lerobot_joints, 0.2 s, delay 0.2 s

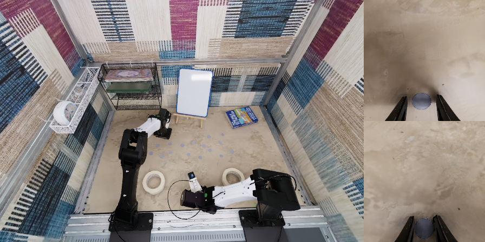R joints 82 100 46 -19 29 57, 129 4 14, 51 19 -84, 35 -94 -1, 24. L joints -16 131 101 -44 -1 0, 480 167 14, 24 -7 -97, -27 -96 0, 40. Camera -120 55 908, 63 0 -78, -3 -100 -2
{"right_j1.pos": 81.8, "right_j2.pos": 99.8, "right_j3.pos": 45.9, "right_j4.pos": -18.5, "right_j5.pos": 29.3, "right_j6.pos": 56.9, "right_grip.pos": 26, "left_j1.pos": -16.4, "left_j2.pos": 131.5, "left_j3.pos": 101.0, "left_j4.pos": -43.7, "left_j5.pos": -0.7, "left_j6.pos": -0.5, "left_grip.pos": 43}

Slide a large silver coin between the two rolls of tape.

{"right_j1.pos": 81.9, "right_j2.pos": 100.2, "right_j3.pos": 46.5, "right_j4.pos": -19.6, "right_j5.pos": 29.3, "right_j6.pos": 57.0, "right_grip.pos": 25, "left_j1.pos": -16.4, "left_j2.pos": 131.5, "left_j3.pos": 101.0, "left_j4.pos": -43.7, "left_j5.pos": -0.7, "left_j6.pos": -0.5, "left_grip.pos": 43}
